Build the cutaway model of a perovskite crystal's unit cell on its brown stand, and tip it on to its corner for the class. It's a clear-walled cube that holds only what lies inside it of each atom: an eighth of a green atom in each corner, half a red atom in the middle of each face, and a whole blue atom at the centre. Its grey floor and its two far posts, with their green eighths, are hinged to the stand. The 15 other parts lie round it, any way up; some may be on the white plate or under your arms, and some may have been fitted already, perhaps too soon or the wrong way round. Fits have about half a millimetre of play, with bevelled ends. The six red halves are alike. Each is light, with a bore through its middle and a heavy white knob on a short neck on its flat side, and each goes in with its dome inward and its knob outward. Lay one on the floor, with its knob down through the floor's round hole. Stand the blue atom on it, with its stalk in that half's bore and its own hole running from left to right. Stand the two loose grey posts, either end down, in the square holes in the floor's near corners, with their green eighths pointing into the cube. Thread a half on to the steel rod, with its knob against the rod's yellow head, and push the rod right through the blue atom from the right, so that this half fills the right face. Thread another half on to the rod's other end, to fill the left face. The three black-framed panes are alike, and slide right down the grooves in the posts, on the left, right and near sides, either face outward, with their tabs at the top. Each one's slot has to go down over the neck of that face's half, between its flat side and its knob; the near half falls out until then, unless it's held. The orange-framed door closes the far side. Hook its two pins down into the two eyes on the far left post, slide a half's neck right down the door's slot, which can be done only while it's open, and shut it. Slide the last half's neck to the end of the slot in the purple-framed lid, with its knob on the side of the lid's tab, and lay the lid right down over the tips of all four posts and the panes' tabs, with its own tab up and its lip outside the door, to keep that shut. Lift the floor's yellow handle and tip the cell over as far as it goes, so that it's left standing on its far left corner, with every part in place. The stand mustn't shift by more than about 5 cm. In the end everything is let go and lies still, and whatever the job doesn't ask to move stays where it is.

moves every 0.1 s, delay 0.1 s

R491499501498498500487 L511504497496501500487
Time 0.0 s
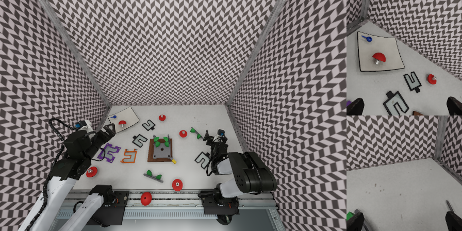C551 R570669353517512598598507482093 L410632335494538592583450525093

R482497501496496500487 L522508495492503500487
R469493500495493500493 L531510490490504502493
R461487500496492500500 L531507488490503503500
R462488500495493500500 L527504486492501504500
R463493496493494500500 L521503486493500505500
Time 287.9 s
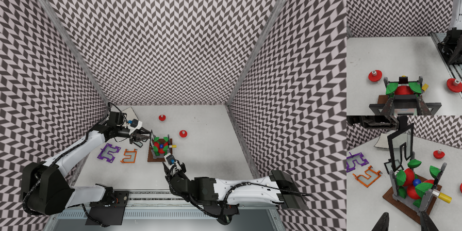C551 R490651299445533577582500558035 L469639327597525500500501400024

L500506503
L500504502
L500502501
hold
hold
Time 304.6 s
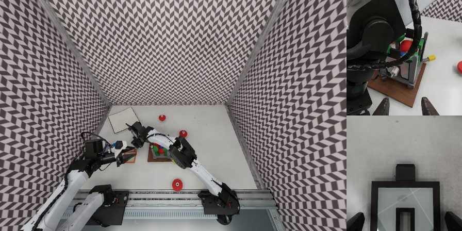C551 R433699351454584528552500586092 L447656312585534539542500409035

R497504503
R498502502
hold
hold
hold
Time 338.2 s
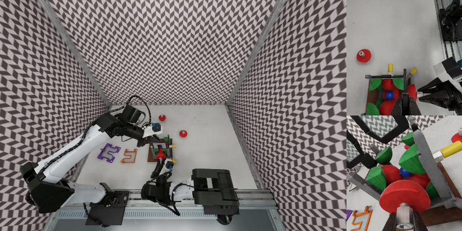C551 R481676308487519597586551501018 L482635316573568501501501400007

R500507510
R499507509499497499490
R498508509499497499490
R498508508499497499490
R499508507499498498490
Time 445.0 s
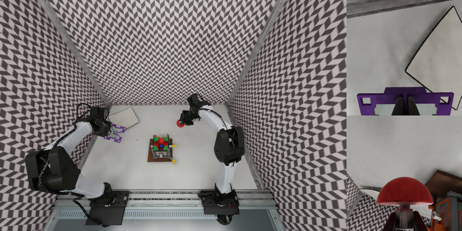C551 R511666370452585521519533408018 L386668357472586541527466590005

R498482523523504495490 L525474543523500495496
R497478523525505496490 L528476544524501493496
R496475524527506496490 L531478544524501492496
R497475523524506497490 L529482539521501492496
R495471524526506498490 L534486539521502491496
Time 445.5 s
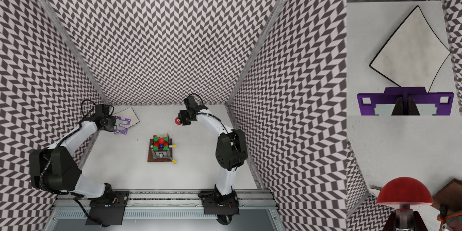C551 R507664373457582538520550416018 L395662369475577559525446580005

R495469524528507498490 L537490538520503490496
R498471521525507499490 L533492534518503491496
R496466521527508500490 L538489534519503489496
R496461522529509501490 L540485535521503488496
R498463519527508501490 L537485532520503488496
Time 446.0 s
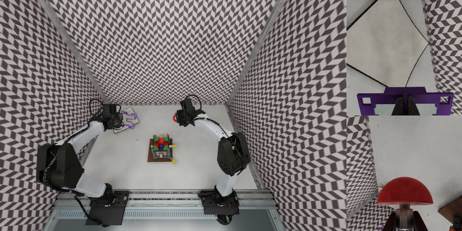C551 R504660376460573555519565427018 L406661377481568570521433571005

R497460518527509502490 L542485531520504487496
R497457518528510504490 L544484530521505486496
R498458516527510504490 L543483527520505487496
R496458513526509505490 L547482525520506486496
R495458511526510506490 L550480523520506485496
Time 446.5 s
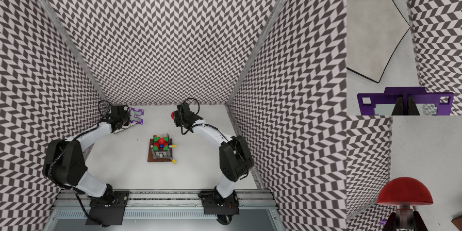C551 R500656377463561570516578440018 L420661384491559580516421559005

R497460510524509506490 L547480521519506485496
R494462508523509506490 L549479518518507484496
R493462508522509507490 L550478515518507484496
R491465508521509507490 L550476513518508484496
R490468507520508507490 L550475510517508484496
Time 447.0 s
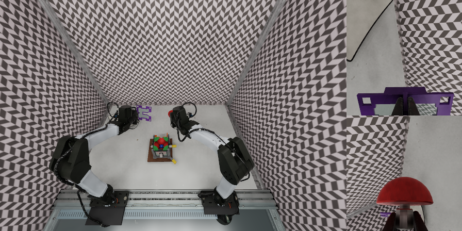C551 R495653376464550579513586451018 L434659388501549587509413549005

R496471509517508506490 L536476509515506487496
R496478510514508506490 L532476508513506488496
R496484510512507505490 L530477507512506489496
R495489509510506504490 L529479506512506489496
R493492510509506503490 L525481505510506491496
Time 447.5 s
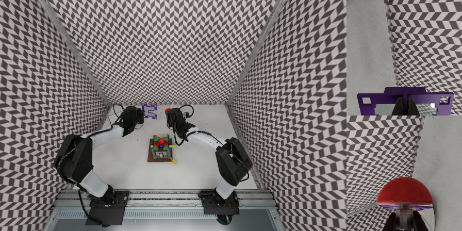C551 R489648376464540584508591460018 L445656389509541591502409541005

R493492511508506503490 L518482505509505492496
R494489513508506503490 L513484505508504494496
R496484513509505504490 L512485505508504494496
R496480514509505505490 L512485505508504495496
R496479514509505505490 L512485505508504495496
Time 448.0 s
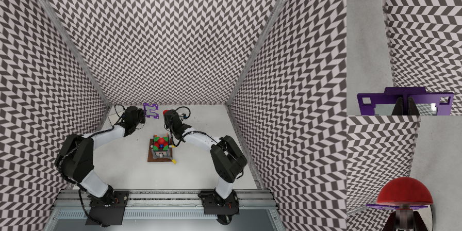C551 R486652376465541584509591459018 L446655389511539591501408539005

R494481514509505504490 L511487504507503495496
R495482512509505504490 L509489503506502496496
R496484512508505504490 L506491502505501497496
R499483511508505504490 L502493502503501499496
R500482512508505504490 L500496501
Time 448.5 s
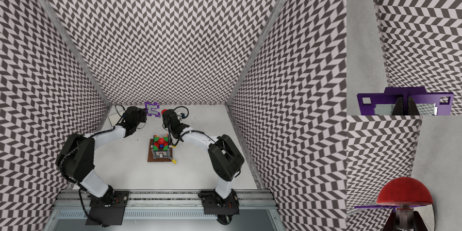C551 R484652377465541584508591460018 L449652390515533593498406534005

R502482511508505504490
R502482510508505504490
R502483510508505503490
R502483510508505503490
R501484509508504503490
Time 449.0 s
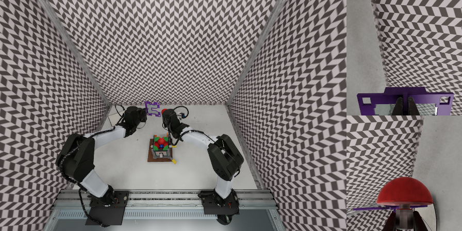C551 R484651378466539586507592461018 L450652390516533593497406533005

R500486507506503503490
R499490504505501502490
R499493502503500501490
R499498500
hold
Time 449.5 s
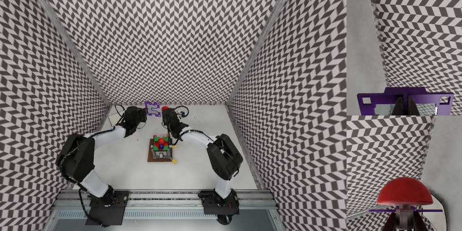C551 R484647380468533589503594466018 L450652390516532593498406533005

R500502499
R500503499
R500503499
R500503499
R500503499
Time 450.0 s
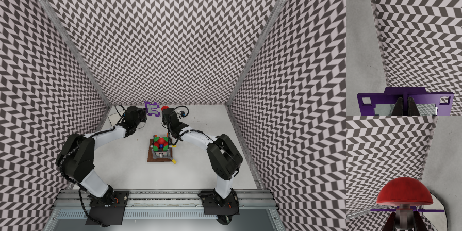C551 R484647380467532589503594467018 L450652390516533593498406533005

R500503499
R500503499
R500503499
R500503499
R500503499
R500503499
R500503499
R497504500498500500490
R494506501
R490507502
R487505504498501501490
R486499504
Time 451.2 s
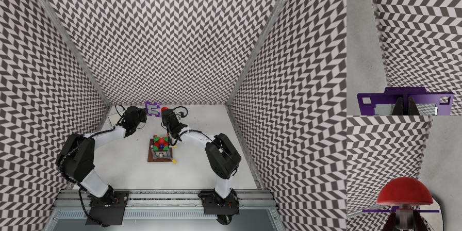C551 R482651380467535587506593465018 L450652390516533593498406534005

R488494505500502503490
R490493505501503503490
R491494505501503502490
R491495505501503502490
R491496504500503502490
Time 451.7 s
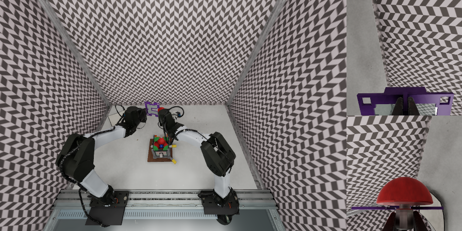C551 R476651381466535587506593465018 L450652390516533593498406534005

R491495504500504502490
R492495504500504502490
R494495504500503501490
R494495504501503502490
R493494503501502502490
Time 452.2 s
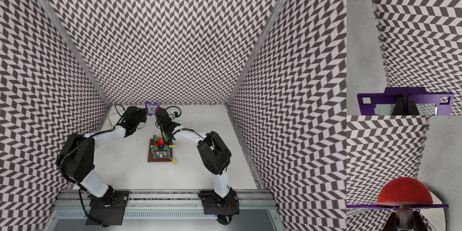C551 R473651382466535587505593464018 L450652390516533593498406534005

R492494503501502502490
R494493503501502502490
R496493502501502502490
R498493502501502502490
R499493501501502502490
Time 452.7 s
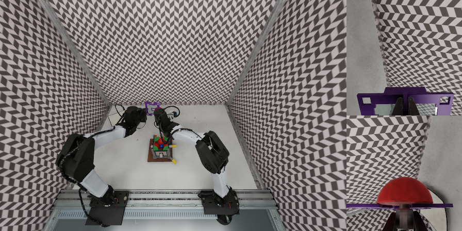C551 R471651382466535587505593465018 L450652390516533593498406534005

R499493501501502502490
R499494502501502502490
R498494501
R498495501
R499497500
hold
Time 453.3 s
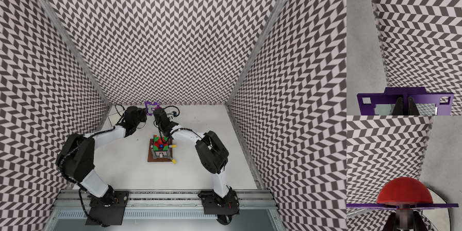C551 R471650383468534588504594465018 L450652390516533593498406534005

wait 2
R501499500
R502498501
R502498501
R501498501
R501498501
R501498501
R502498501
R502498501
R502498501
R502498501
R501498501
R501498500
R501498500
R501498500
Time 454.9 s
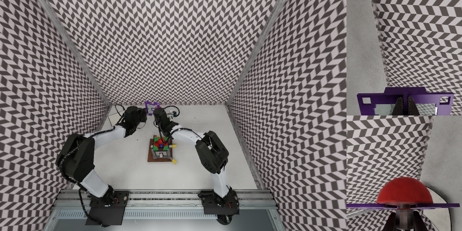C551 R471650383467534588503594465018 L450652390516533593498406534005

R501498500
R497498499
R494498499
R493498500
R491499501
R489501502
R488504501
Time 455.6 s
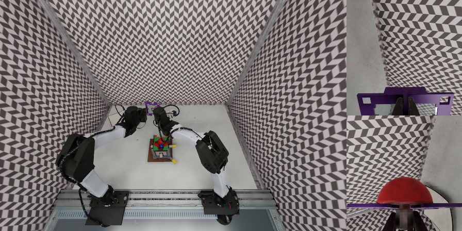C551 R471648383468534588503594465018 L450652390516533593498406534005

R488508500
R487510500
R485510501
R483509502
R483508502
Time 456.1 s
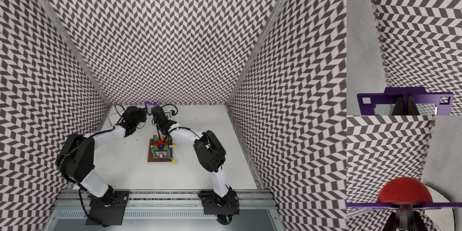C551 R467649385467534588504594465018 L449652390515533593498406533005

R484506502
R487505502
R488505502
R488505502
R487504502
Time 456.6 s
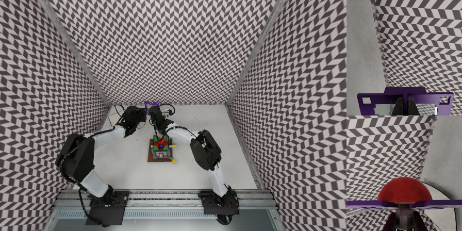C551 R463650386467534588504594465018 L449652390515532593498406533005

R490504502
R493504501
R496504500
R496504500
R496504500
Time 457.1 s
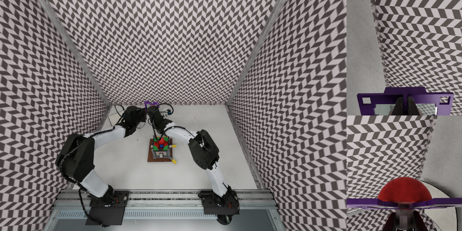C551 R461650386467534588504594465018 L449651390515532593498406533005

R497503500
R498503500
R498502500
hold
hold
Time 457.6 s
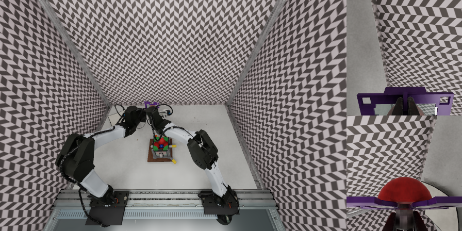C551 R461651386468534588503594465018 L449652390516533593498406534005

hold
hold
hold
R500500500500499500514
R500500500500499500513
R500501500500499500510
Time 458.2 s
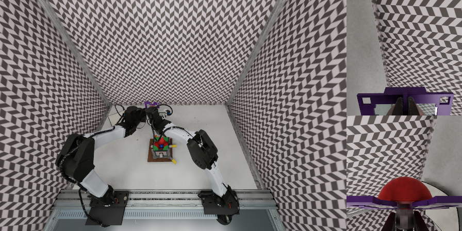C551 R460650386468533589503594466025 L449652390516533593498406534005

R501502500
R502503500
R502503500
R502503500
R502503500
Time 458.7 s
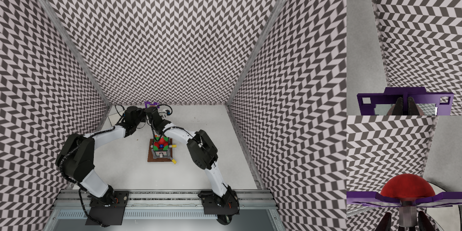C551 R460650386466533588502594466030 L449652390516533593498406534005

R503503500
R503503500
R503503500
R502503499
R501503499
R501503499
R502503499
R501503499
R501502499
hold
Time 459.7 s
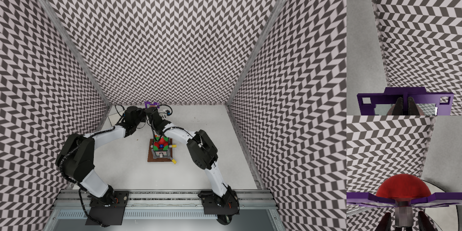C551 R460651386466534588503594465030 L449652390516533593498406534005

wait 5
R501498500
R501498500
R500498500
R500497500
R500497500
R503495494
R505493487
R508489482
R508484479
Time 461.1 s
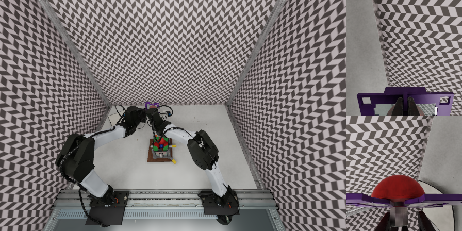C551 R461652384467535588505593465030 L450652390516534593499406534005

R506483477 L499499501
R506483477 L499498501
R507484485502498499500 L490507506495497501496
R508485494503495496500 L481516511489495502496
R510487498505489491500 L473524515481493505496
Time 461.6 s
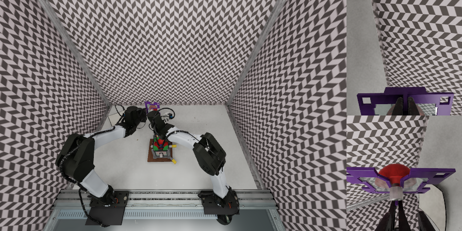C551 R464649376466536587508593465030 L449652390516534593498406535005

R511491497506484486500 L466534518475492507496
R514492497507480484500 L467544511469494510496
R513489496509478484500 L471552503465497512496
R512488493510476484500 L479549494464501513496
R512489491511475484500 L486543490466504514496
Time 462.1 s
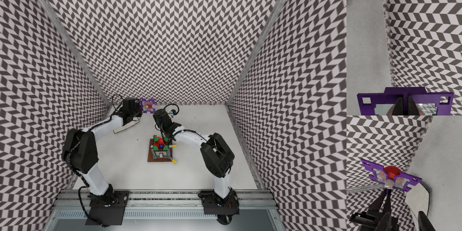C551 R471650375456540580533591474030 L437655400504555583500416555005

R512490489513475485500 L497535483469508514496
R513491488514475486500 L506531479471512513496
R512491486515475487500 L513526474473515513496
R511488486516475489500 L517523472475517513496
R511487485517475490500 L525518467477520513496
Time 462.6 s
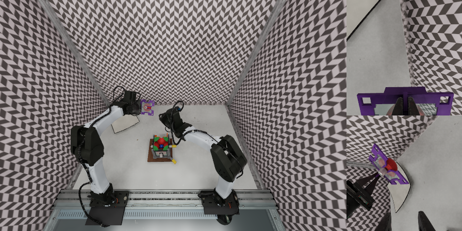C551 R480653371443543570556583494030 L437656399503572570516431570005

R511486484518475491500 L531515465478522513496
R511487482520475492500 L535511462480524513496
R511488481520475492500 L535509461481525514496
R504487486516481496500 L523515466483519511496
R503487486516482497500 L522514466485518511496
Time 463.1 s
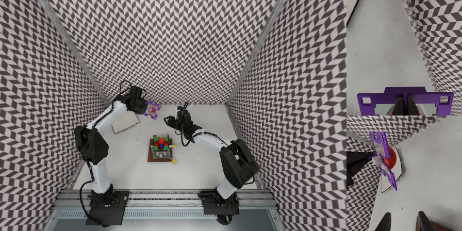C551 R488654365432542560564573522030 L451650392510578561542441569005

R504488484517482497500 L522513464485519511496
R505490486515484498500 L519511468487517510496
R508489485517484498500 L525505466488519510496
R507489484518483498500 L526504463488520510496
R506490484516484499500 L521506465489518510496
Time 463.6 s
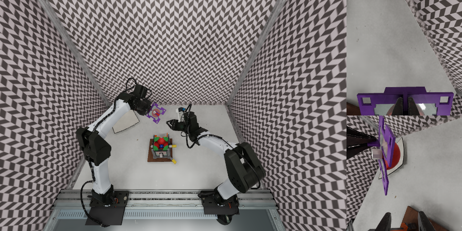C551 R492655361425539554563566540030 L459647385514581556557447563005

R507490483517484499500 L522506462489520510496
R507490481519482499500 L521507458489521511496
R506492482517484499500 L517504462490518510496
R507492480518483499500 L518499459491519509496
R507493477520482500500 L518496456491521510496
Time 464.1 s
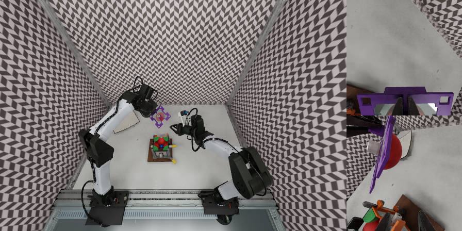C551 R497656354418534546557554562030 L471643376520584550574453548005

R506493480517485500500 L512499461492517509496
R507495478518484500500 L512498457492519509496
R508495475521482500500 L511500454491520510496
R511498469523481501500 L510497449491522511496
R512500466524480501500 L510494446492523512496
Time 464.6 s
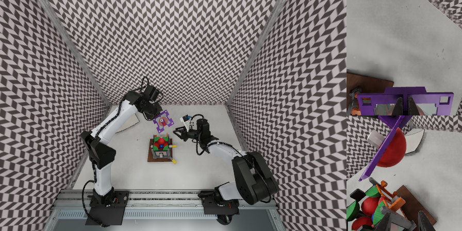C551 R502658346413529539548541578030 L478641367523587544585460534005

R511500465525479502500 L505499447491523512496
R511500465525480502500 L500503448491522513496
R510501466523482502500 L495508453490519513496
R509502466521483503500 L492513457489517514496
R508502469519485503500 L489520460487514514496
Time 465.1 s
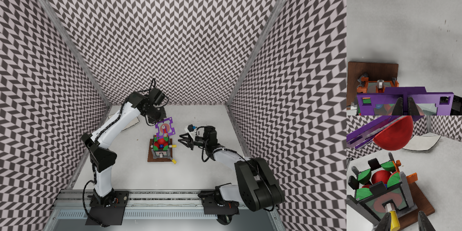C551 R509662333406521528531517594030 L485640353525590535595469511005

R508503471516487503500 L486525463486512515496
R507503474514488503500 L484529465485511515496
R506503476512490503500 L484529467485510515496
R503501482507492503500 L485524471487507513496
R500499487504493503500 L487524475488505514496
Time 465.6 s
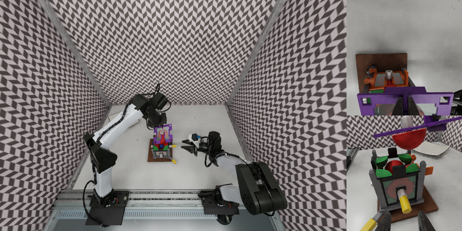C551 R513665326404516522522502597030 L484645348520594527598478504005

R499497493502495503500 L488526478489504515496
R499498494500496503500 L488528480490503516496
R500499495498497502500 L487527483490502515496
R500501495497497502500 L486528484490501516496
R500501496497498501500 L485528484490501516496
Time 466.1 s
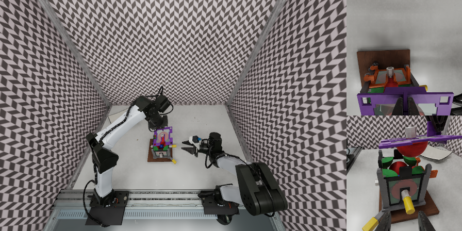C551 R513664324403513519519497598030 L485648346515596525599484501005

R499502497497498501500 L485528484491501516496
R500503498497499501500 L486524484491501515496
R500503499497500500500 L485523484491500515496
R500503500 L485525485490500515496
R500502500 L484522485491500514496
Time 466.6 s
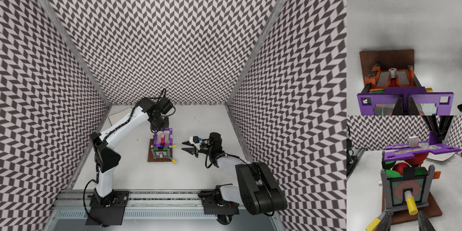C551 R512664323402512517517498599030 L485651346511596525599489501005

R500502501 L485518485491500512496
L485514485492500511496
L485514484492500511496
L485514484492500511496
L485514484491500511496
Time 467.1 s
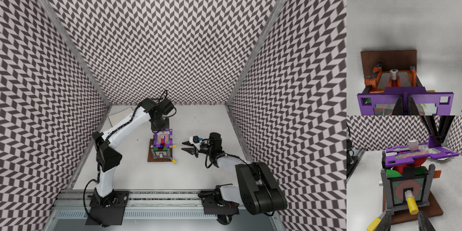C551 R512664323402513517517500599030 L485653346508597524600492501005

L486513485491500510496
L487511487493500508496
L489505489495500506496
L491500491497500504496
L494500493497500503496
